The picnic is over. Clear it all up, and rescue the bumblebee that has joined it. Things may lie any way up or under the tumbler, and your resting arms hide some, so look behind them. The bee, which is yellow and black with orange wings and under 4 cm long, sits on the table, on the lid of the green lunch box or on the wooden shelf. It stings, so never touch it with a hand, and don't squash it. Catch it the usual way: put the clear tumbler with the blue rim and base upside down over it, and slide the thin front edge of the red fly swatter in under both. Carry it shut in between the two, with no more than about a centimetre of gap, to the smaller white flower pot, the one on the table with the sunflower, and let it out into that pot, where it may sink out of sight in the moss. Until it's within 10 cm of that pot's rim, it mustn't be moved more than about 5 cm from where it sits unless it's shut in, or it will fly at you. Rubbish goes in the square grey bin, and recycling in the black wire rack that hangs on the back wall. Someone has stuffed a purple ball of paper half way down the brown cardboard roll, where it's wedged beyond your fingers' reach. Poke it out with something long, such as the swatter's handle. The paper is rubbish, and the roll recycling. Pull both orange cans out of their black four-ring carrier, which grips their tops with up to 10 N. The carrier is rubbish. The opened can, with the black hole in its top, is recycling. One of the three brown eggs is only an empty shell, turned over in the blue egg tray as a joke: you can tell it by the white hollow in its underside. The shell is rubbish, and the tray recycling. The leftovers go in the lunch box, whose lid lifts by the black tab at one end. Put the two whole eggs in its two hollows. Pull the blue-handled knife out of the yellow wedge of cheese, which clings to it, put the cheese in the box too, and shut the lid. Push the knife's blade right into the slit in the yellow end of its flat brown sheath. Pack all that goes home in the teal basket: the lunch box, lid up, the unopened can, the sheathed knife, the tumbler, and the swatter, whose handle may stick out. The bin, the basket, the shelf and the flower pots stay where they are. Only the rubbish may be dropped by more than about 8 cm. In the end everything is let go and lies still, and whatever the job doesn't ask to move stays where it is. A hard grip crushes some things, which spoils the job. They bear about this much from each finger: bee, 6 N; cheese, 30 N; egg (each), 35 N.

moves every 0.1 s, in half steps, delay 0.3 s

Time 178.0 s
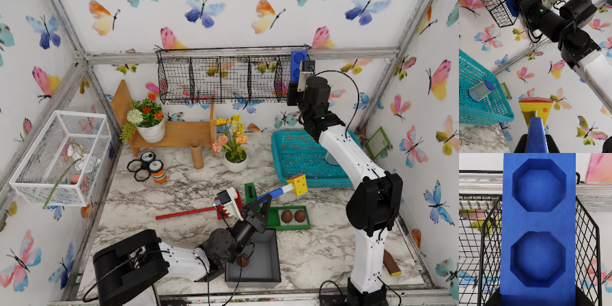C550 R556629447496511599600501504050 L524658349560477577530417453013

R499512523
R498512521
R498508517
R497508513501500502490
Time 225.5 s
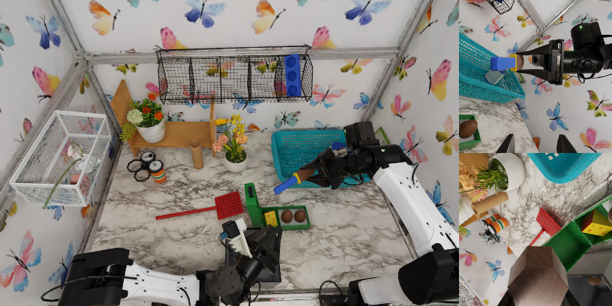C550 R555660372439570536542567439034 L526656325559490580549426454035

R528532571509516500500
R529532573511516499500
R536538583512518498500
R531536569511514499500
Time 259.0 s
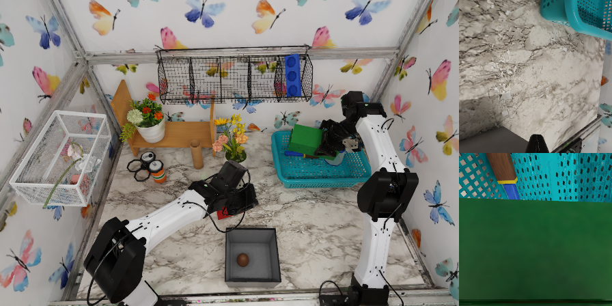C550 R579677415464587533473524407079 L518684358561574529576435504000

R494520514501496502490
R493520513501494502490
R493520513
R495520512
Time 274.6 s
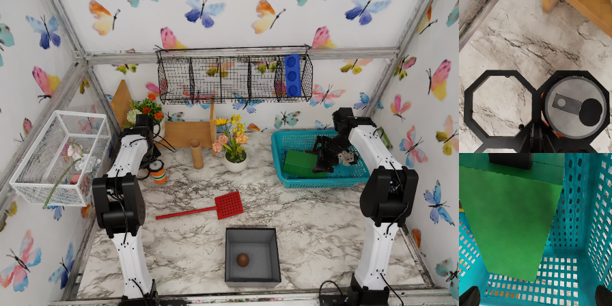C550 R578691408470592525481520404089 L414693405468590529577507564007

R444462479542472463500 L554438479511524499493
R448462482543474462500 L555444476510524497493
R451468483542474460500 L555446476510526497493
R451472480541476461500 L554444479512524496493
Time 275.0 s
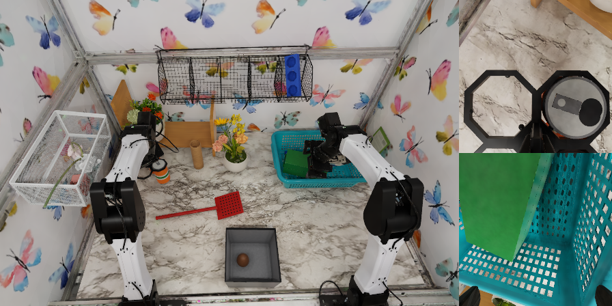C550 R567687399481592535501536407089 L420686402471590533582505557007

R451470480541476461500 L554444479512524496493
R451468480542476460500 L556446478512526496493
R451466478542476460500 L555446476512526496493
R451466478542476460500 L555448476512526496493
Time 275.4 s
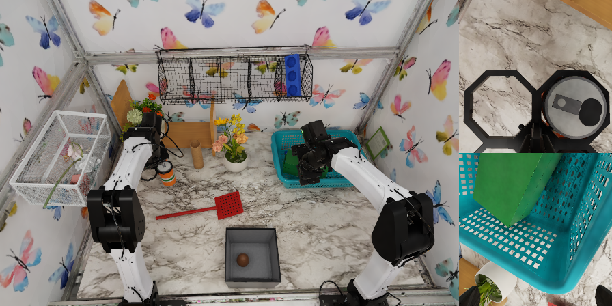C550 R557682392490587549522549416089 L428681397476590537587504548007

R451466478542478460500 L556448478512526496493
R451468478542478460500 L556448478511524494493
R450468476542480460500 L557450475511524494493
R451468476543480462500 L556450473511524494493
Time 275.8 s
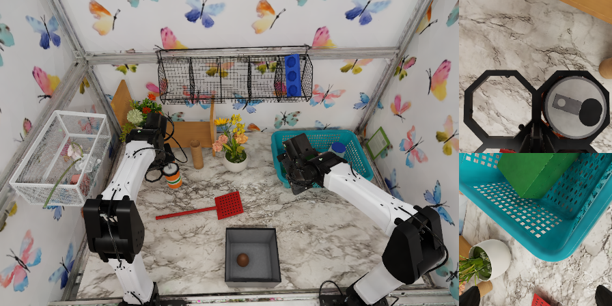C550 R548678385495580560541557429089 L434677393480590540592503539007

R450466474543480462500 L558450472509526495493
R450466474543480462500 L556450473509526495493
R448464473543480462500 L557448475511526494493
R448466473543480462500 L556442478513524495493
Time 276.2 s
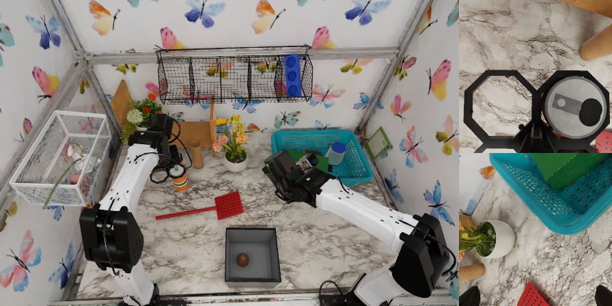C550 R538674378498569573561558446089 L442673388486589543596501530007

R445472472543480462500 L559434479515524494493
R444478470542480460500 L559428479517524494493
R441478469543480462500 L557428480516526492493
R441478468543480462500 L557428480518524491493
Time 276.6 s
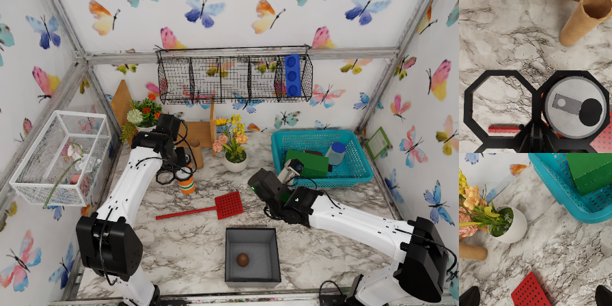C550 R528671371498555583578553467089 L450669384492589544598500519007

R440480466542482463500 L558430477516524492493
R437482465541482461500 L559434474516526492493
R436486463541480461500 L559434474514526493493
R435488461541480461500 L557436475514524493493
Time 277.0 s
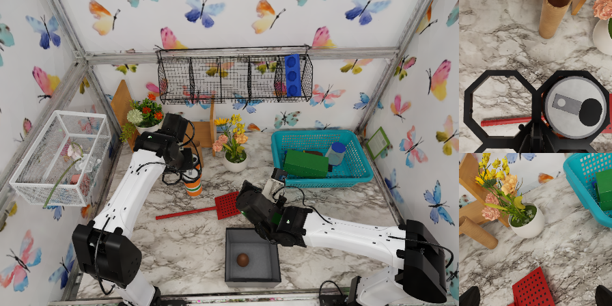C550 R518668364493540592590542489089 L458663380498589546600499508007

R434486460540480464500 L557436475514524493493
R431484459540480464500 L556436473515524490493
R432484456539480466500 L555436472513524491493
R436486459537480467500 L554436474515524490493
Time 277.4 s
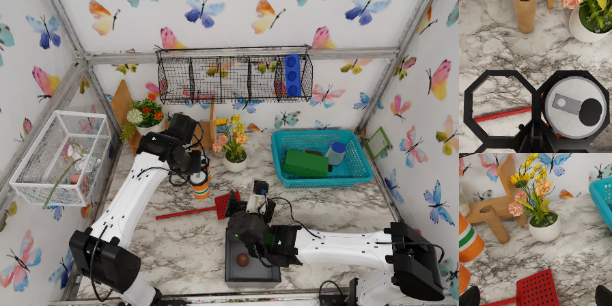C550 R508666357486525596597525508089 L466659375503588547600498497007

R452488468528486476500 L543442482513518491493
R459488474524486481500 L537452485512516492493
R463490476521488485500 L532456488512514492493
R462498475519488485500 L534460492512514492493
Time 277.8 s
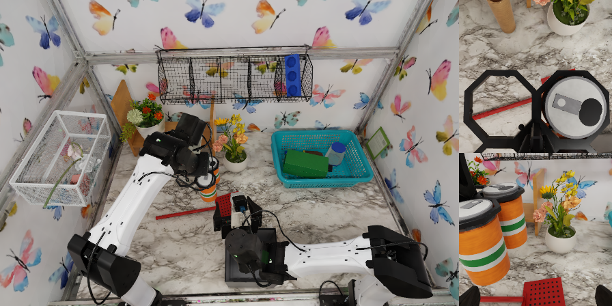C550 R498665349476512596597505523089 L473654371509588547599497487007

R464506474517488485500 L530460493512514492493
R468508478514488488500 L528460497512512492493
R476506483510490493500 L522462500512510492493
R484504490507494496500 L516466505512506492493
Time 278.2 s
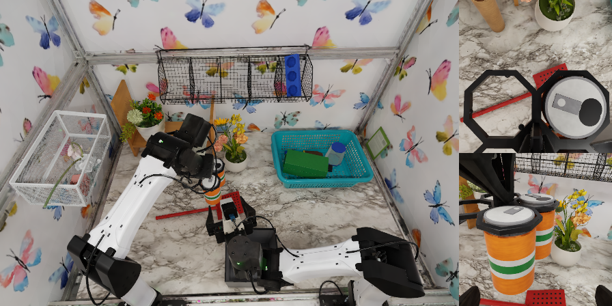C550 R493662346471505596596494529089 L477653368512588547598497481007

R488504495504496500500 L512470510512504492493
R490502498 L508472512512502492493
R492500502502498504500 L507474514512500492493
R492500502 L507474514512502492493
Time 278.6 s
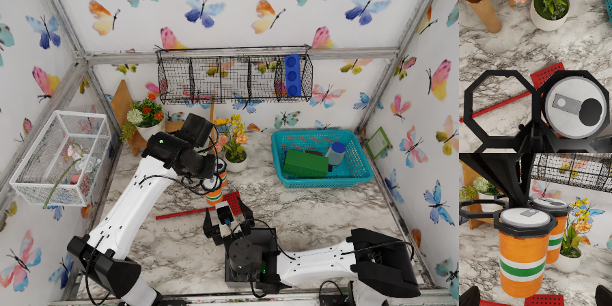C550 R492661345470502595595489530089 L478652367513587547598497479007

R492500502 L509474513512502492493
R491500500 L511474512512502492493
R490500498 L511474512512502492493
R490500498 L511474512512502492493
R490500498 L511474512512502492493
R490502498 L511474512512502492493
R492504497 L507476510510502493493
R493506499 L505480506509502495493
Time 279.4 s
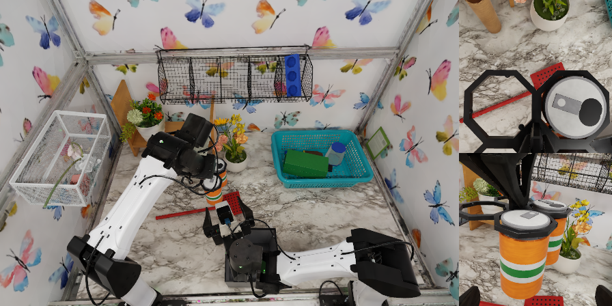C550 R492660345470501595595490530089 L478652368513587547598497479007

R496504500 L502484504505502497493
L500490500
L499496498
L497502499
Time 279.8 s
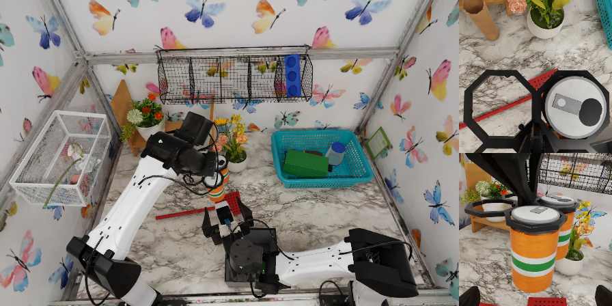C550 R491660345469500595595491531089 L479650369515585550598495479007

L497504499
L497504499
hold
L499504498
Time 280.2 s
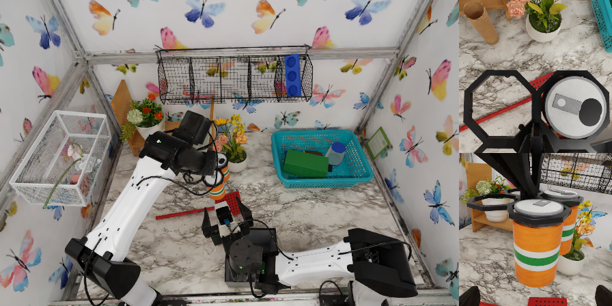C550 R491661345469500595595491531089 L479648369516584551597495478007

L499504498
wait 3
R490500525
R483500545499498503500
R477500557
R481502550497496504500
R481502532497494504500
R483500524497494504500
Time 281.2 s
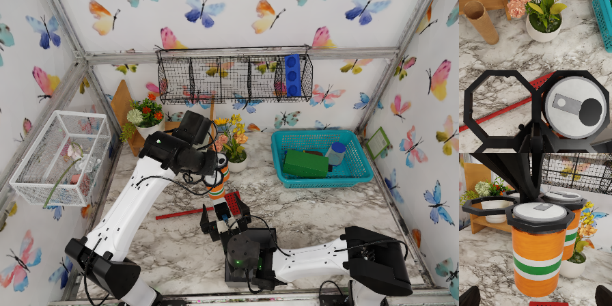C550 R489661349469500595595491531089 L479648369516584551597495478007

R487500523
R490500521
R493500522500498500500
R493502517
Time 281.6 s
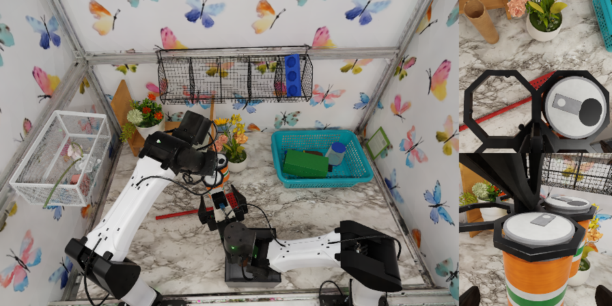C550 R487660356468500595594492532089 L479648369516584551597495478007

R493500517
R493500517
R496498513
R497500508
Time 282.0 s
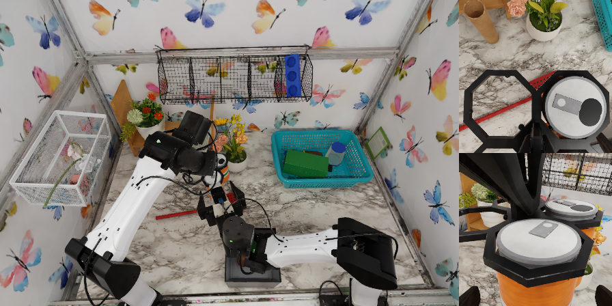C550 R486660359468500595594492532089 L479648369516585551597495478007

hold
hold
R498502501500500500460
R500500500500500500460
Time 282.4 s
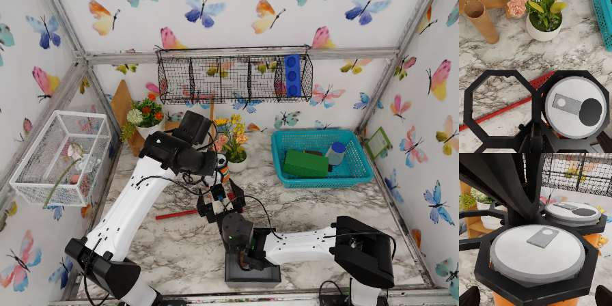C550 R486660360468500595594492532089 L479648369516585551597495478007

R501500502500500500460
R501498502500500500460
R501498502500500500460
R500498500500500500460
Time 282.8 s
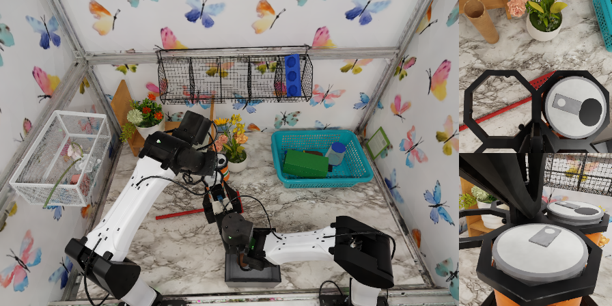C550 R485660360467500594594492533053 L479648369516585551597495478007

R504526503 L498482501498500501493
R505548502499500498490 L496464502496500500493
R505550502 L496462502
R510570502498500492490 L496474502
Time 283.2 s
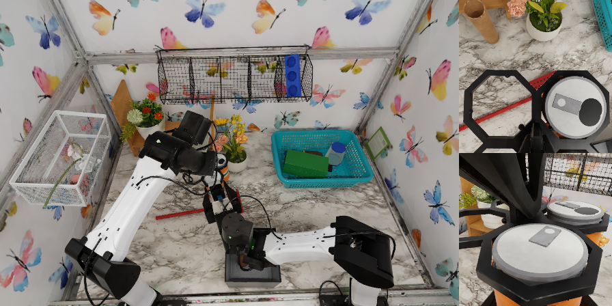C550 R485660360467500594594492533053 L479648369516585551597495478007

R511556499 L496500493495500503493
R510532497 L496514493491500505493
R510520497503500510490 L497510499493500504493
R509514495503500510490 L500508500
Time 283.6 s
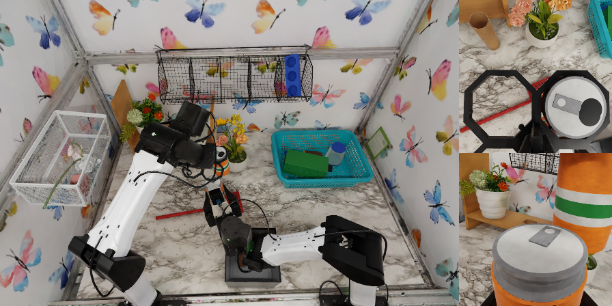C550 R485669361467503594594488533053 L479642370517584552597494478007

R509514495503500510490 L499506503
R510516497502500508490 L499506503
R510516497502500508490
R509500495502500508490 L499496498503500501493
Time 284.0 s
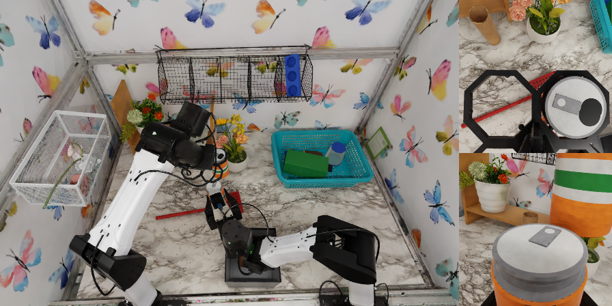C550 R486674362467503594594488533053 L479643369516585550598494479007

R506486495503502510490 L498490496506500499493
R504482495503502510490 L498490496
R504482495503502510490 L500490496
R505484497503502510490 L500492496
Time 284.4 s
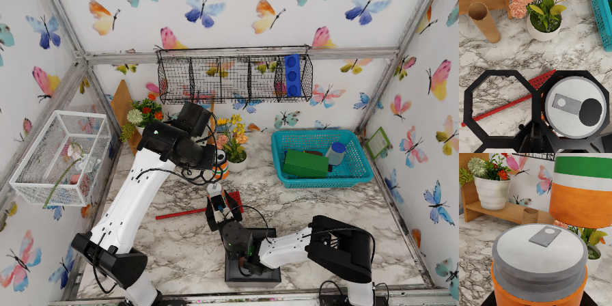C550 R486676362467503594594488533053 L479644369515586549598495479007

R504484495503500510490 L500492496
R504484495503500510490 L500492496
R505486497502500508490 L501488497
R505490497503502505490 L501488497
R505494497 L502490499
R506496499 L502496499
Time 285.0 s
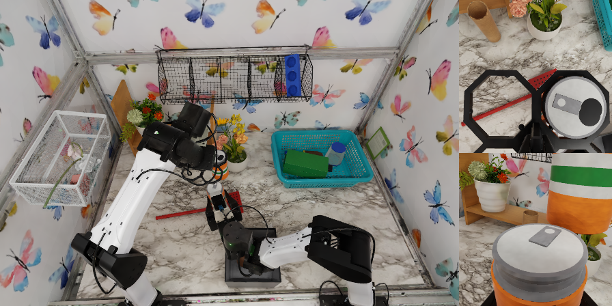C550 R486675362467501594594490533053 L479644369515586549598495479007

R506502499
R504502500
hold
hold
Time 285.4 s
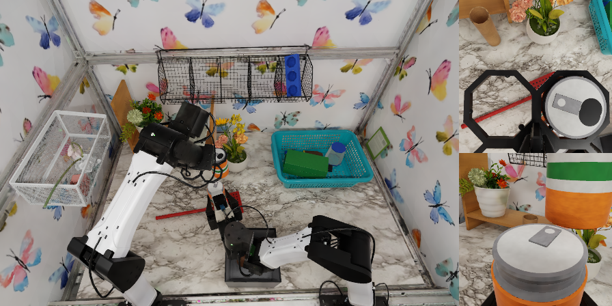C550 R486674362467500594594492533053 L478642369517584551597494478007

hold
R540472495488504499490
R580444493478506500490
R602436497471510501490
R601446504469512505490
